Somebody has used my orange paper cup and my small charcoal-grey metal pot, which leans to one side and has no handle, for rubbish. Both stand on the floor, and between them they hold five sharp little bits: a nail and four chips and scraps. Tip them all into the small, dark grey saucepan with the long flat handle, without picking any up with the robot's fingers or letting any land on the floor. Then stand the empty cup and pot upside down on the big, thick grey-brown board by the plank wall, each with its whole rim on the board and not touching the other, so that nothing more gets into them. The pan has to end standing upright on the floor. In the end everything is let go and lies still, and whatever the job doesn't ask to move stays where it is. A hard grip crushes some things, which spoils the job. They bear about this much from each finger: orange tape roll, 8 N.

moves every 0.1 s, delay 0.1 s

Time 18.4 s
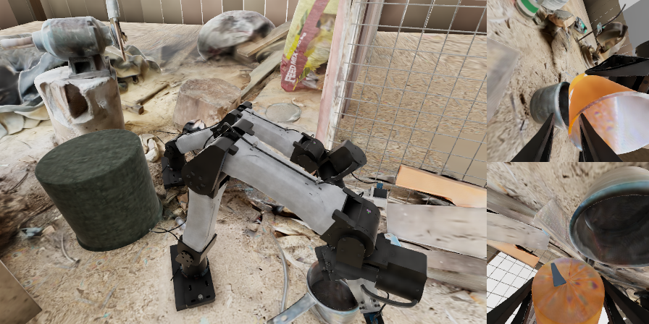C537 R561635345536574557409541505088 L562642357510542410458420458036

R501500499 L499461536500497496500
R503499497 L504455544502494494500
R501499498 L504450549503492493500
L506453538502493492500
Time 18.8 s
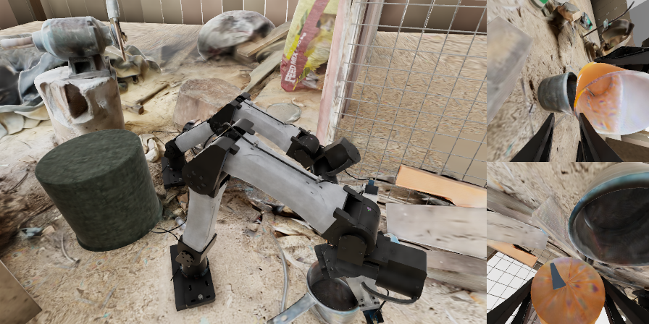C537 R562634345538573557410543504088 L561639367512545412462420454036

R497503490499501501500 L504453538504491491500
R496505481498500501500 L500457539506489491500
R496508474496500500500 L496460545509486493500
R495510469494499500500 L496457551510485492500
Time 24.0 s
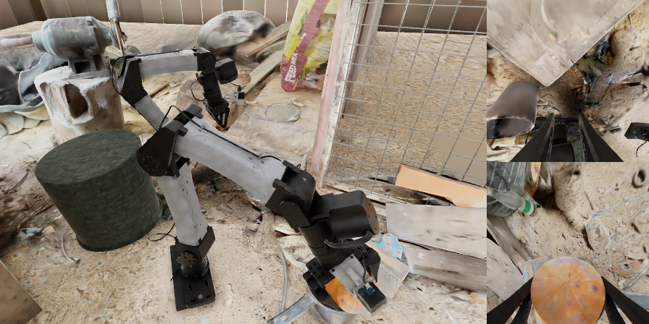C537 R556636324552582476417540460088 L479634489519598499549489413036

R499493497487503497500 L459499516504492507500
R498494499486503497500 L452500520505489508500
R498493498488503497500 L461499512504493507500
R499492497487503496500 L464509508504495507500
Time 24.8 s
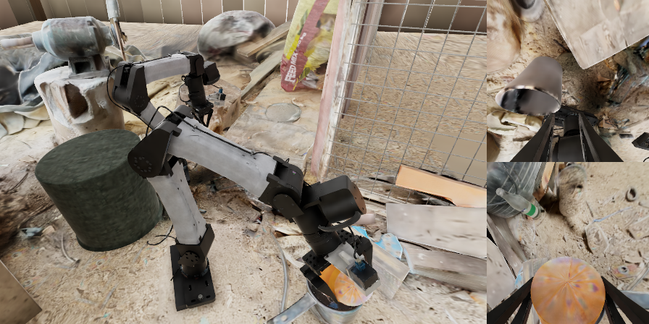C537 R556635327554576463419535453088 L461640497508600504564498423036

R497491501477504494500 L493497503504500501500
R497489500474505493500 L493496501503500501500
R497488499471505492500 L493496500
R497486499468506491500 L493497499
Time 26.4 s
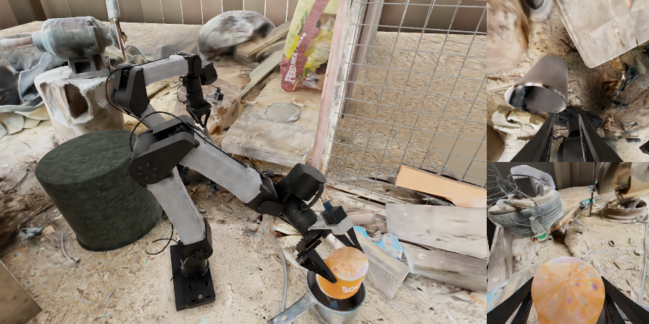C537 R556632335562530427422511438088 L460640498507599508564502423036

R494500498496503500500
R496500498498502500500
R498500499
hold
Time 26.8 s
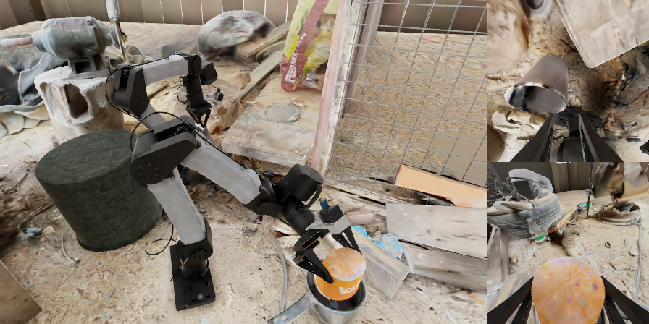C537 R554632335560528425420509440088 L460640498507599508564502423036

hold
hold
hold
R501486504 L497514500501501500500
R501472507500498500500 L495529500502502500500
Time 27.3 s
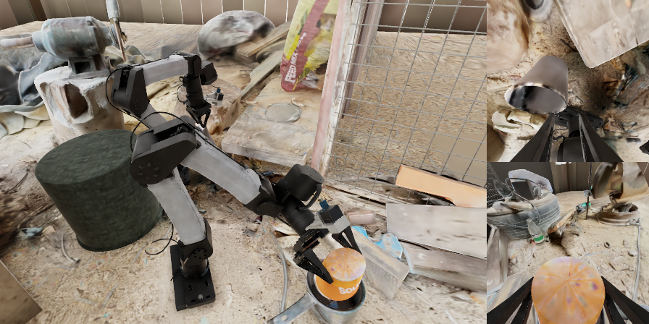C537 R554632335560528425420508440088 L459640498507599508564502423036

R502469507 L494530500502502500500
R503468519501494497500 L499525503503502499500
R503477530501490500500 L504519508504502498500
R503482540500486502500 L505522508503502499500
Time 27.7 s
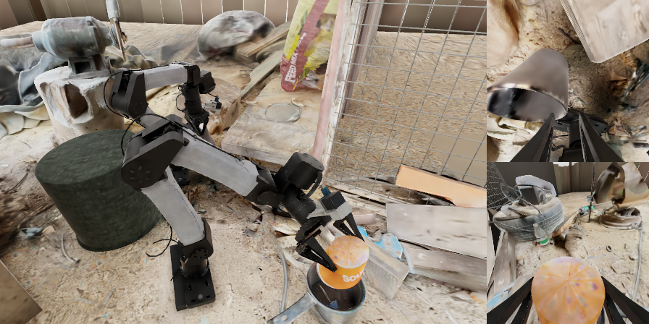C537 R556625340565527429424509435088 L457649497506600507563502422036

R503484542501486501500 L504521507
R503487543501486501500 L504518507
R503491544501485501500 L504516506
R502492530502490501500 L503512505
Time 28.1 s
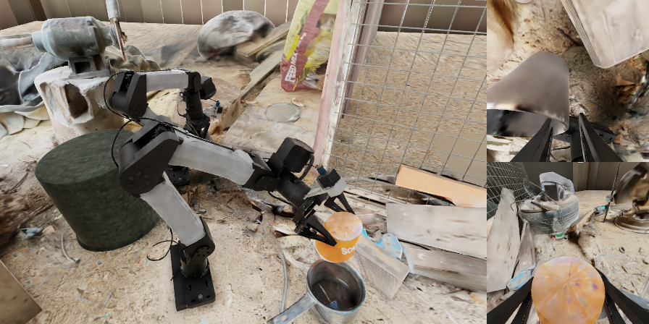C537 R557623355575529441437506423088 L458654498507599509562502422036

R501494530502490501500 L502508504
R502495534502489501500 L502505503
R502498544502485502500 L501504502
R502498533502489501500 L500504501
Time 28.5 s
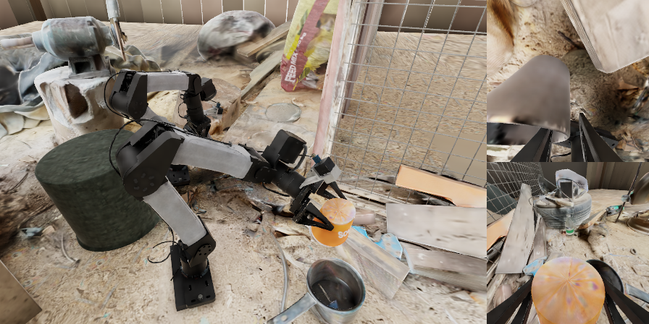C537 R556623366581530450447504416088 L459655499508599510562503422036

R503500534502489502500 L500504500
R502501538502488503500 L500504500
R502502547502485503500 L500502500
R502501535503488502500
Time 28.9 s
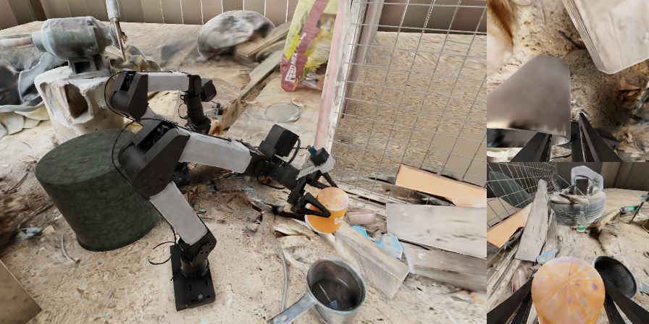C537 R556624377586532460458502409088 L458656499507599510562503422036

R501502534503489502500
R501501538502488503500
R501502549502485503500
R501500537502488502500
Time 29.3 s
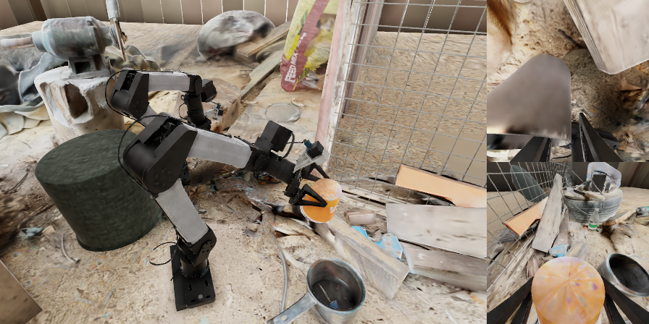C537 R556626389589534471469500405088 L458657499507599509562503422036

R500500536502489502500
R500499539502488502500
R500500549502485503500
R501499538502488502500
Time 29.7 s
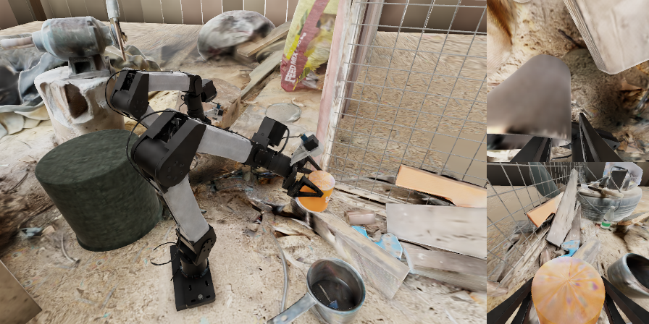C537 R555629400591537481480498402088 L458657499507599509562503422036

R500498538502489502500
R499498542502488501500
R498498551502486502500
R499498540502489501500
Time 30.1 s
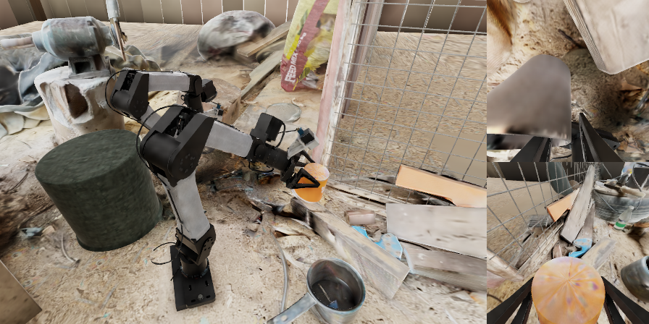C537 R553630411592539491492496400088 L458657499507599509562503422036

R499497539503489501500
R499497541503489501500
R498498551503486501500
R499497541503489501500
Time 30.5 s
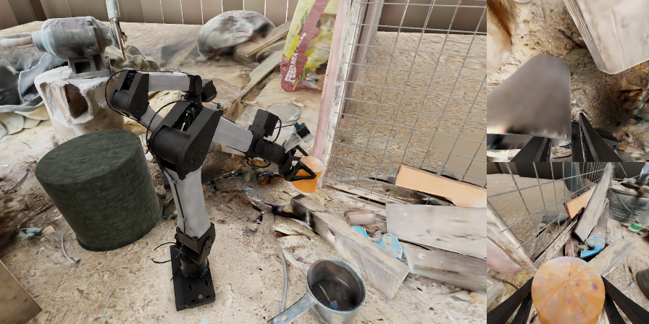C537 R552632422591540500502496400088 L458657499507599509562503422036

R498497540502489500500
R498496543502489500500
R498496552503487500500
R498496541503489500500
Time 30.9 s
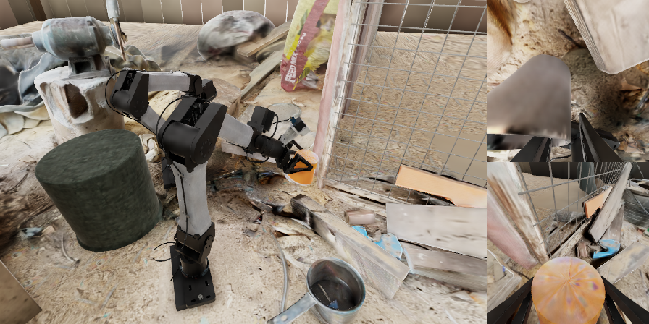C537 R551633434591541509512495401088 L458657499507599509562503422036

R498495540503489500500
R498495543503489500500
R498495553504487499500
R497496543503489500500
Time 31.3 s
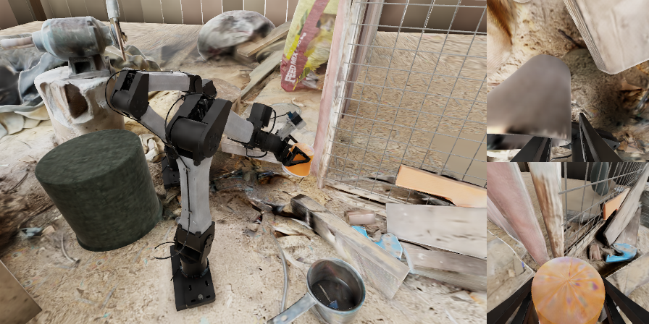C537 R551634445590541517521495402088 L458657499507599509562503422036

R497496542503489499500
R498494544504489499500
R498493553505488498500
R498494542504490499500
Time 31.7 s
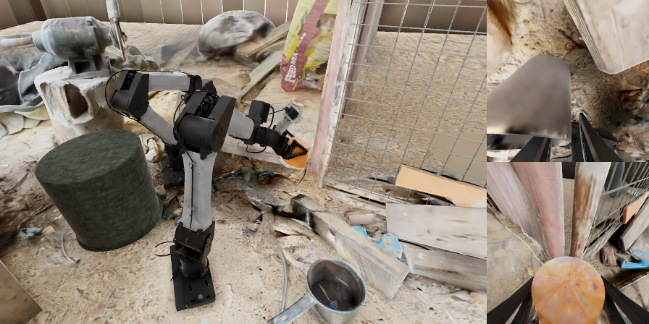C537 R550634457588540526530495405088 L458657499507599509562503422036

R498494543504490498500
R499493545504489497500
R500493553505488497500
R498494542504489498500
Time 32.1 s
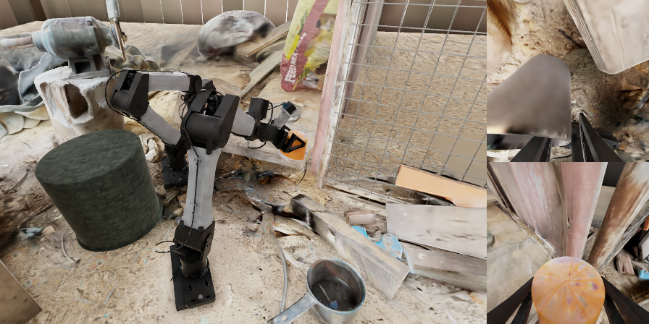C537 R550635468587538533537496407088 L458657499507599509562503422036

R499493542505489497500
R500492545505489496500
R502491554506488494500
R499493542505490496500
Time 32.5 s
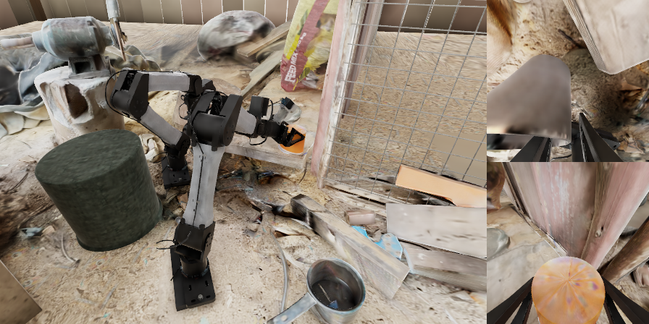C537 R551635480585534541545496411088 L458657499507599509562503422036

R499494538505491495500
R501492535506491495500
R504491537507492495500
R502493530506493496500
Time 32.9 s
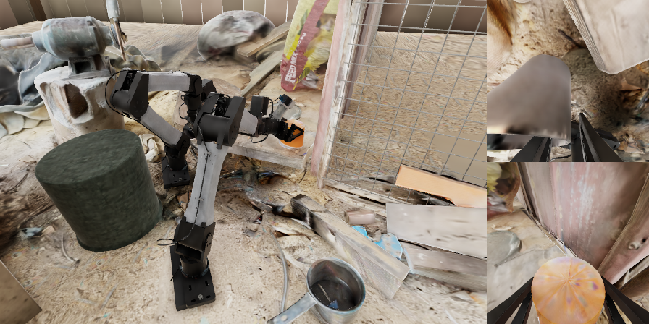C537 R551636489583529547550496413087 L458657499507599509562503422036

R500498523505494497500
R499500519504494497500
R499502518504495498500
R499502517504495498500
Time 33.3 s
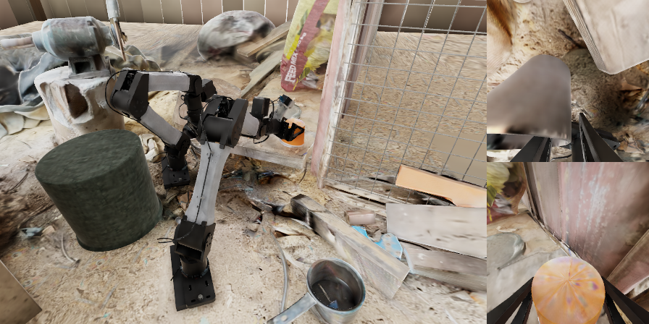C537 R552638492583527549552495415087 L458657499507599509562503422036

R499501515504496499500
R498501513505496499500
R498501512505496499500
R498502511504496499500
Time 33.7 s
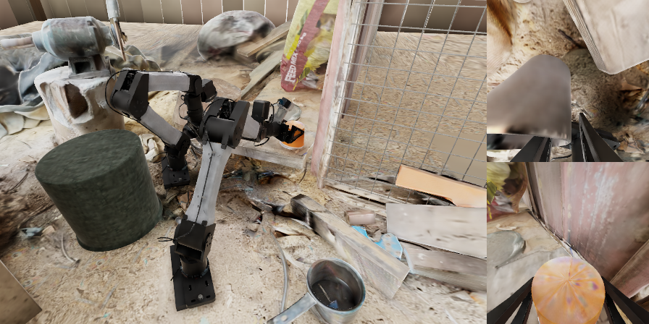C537 R552640494583526550552496415087 L458657499507599509562503422036

R498501510503496499500
R497501509502496500500
R497500508502496500500
R497500508502497500500
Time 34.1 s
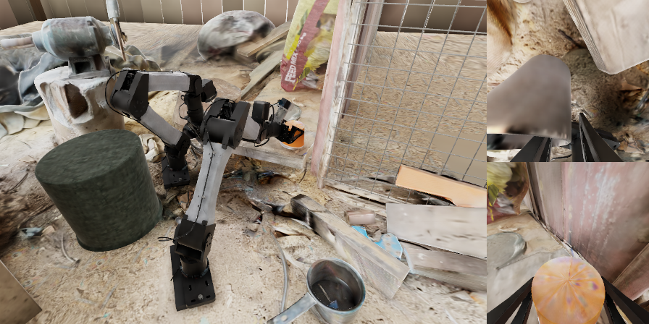C537 R552640494583525550553496415087 L458657499507599509562503422036

R497500508502497500500
R497501508502497500500
R498501507502497500500
R498499506
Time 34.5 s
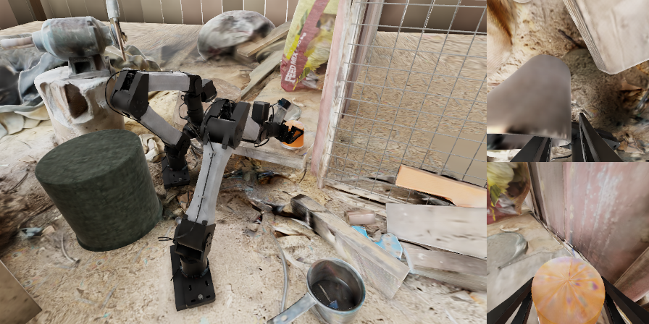C537 R552641495582525552554497416087 L458657499507599509562503422036

R500497504
R500495502
R500496501
hold
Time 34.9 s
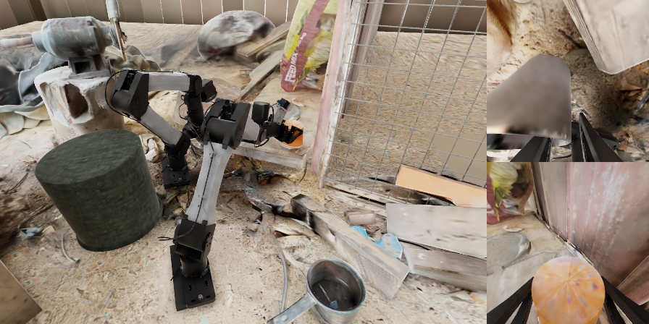C537 R552641496581524553555498417087 L458657499507599509562503422036

hold
hold
R501499500500500500507 L500500500500500500464
R500499500500500500507 L500500500500500500464
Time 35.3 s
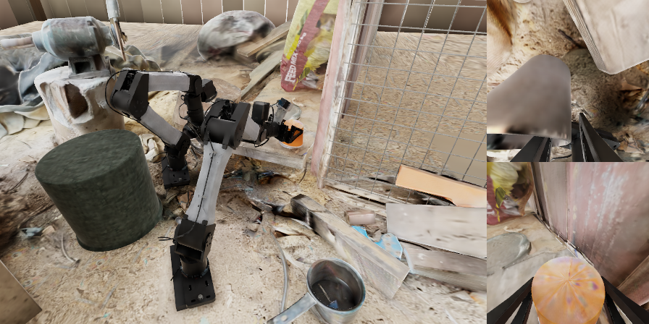C537 R552641496581524553555498417089 L458657499506599510562504422015

R500499500500500500505 L500500500500500500485
L498500501501499501493
R500499499 L498499501501499501493
L498499501501499501493
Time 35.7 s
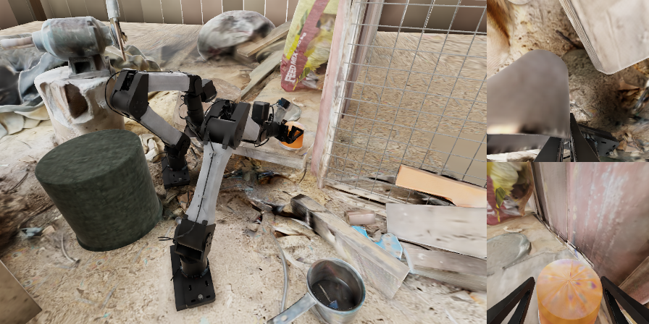C537 R552641496581524553555498417094 L459657498508599509562502421008

L498499502
R500498500 L499499502
R492495494 L499489502
R483491488 L499479502
R472486480 L499466502
R466475475 L503455504
R471466477504502499500 L505458505502500497493
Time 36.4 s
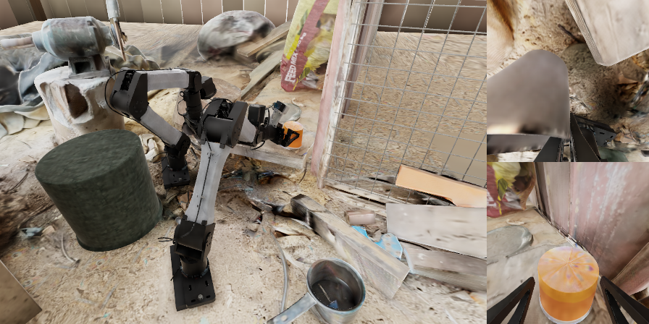C537 R544643493579527554558495418094 L457650498505600509562504422008

R485466469506505503500 L509459499500500495493
R497474459507507507500 L512460493497501494493
R503484453505508510500 L515459491496501493493
R511490451505509513500 L525463485495502488493
